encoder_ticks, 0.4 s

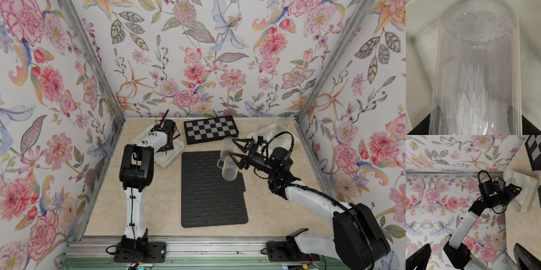R joints 22 75 36 39 -33 90, 328 -69 273, 56 83 0, 0 0 -100, 91. L joints -10 128 95 -39 -26 -28, 496 296 38, 35 39 -85, 43 -87 -22, 75. Camera -121 59 901, 64 -1 -77, -1 -100 0
2301,2899,2455,2493,1667,3070,91,1940,3504,3126,1608,1752,1726,75

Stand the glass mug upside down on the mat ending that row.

2303,2911,2451,2504,1678,3074,92,1903,3302,2987,1755,1733,1999,35
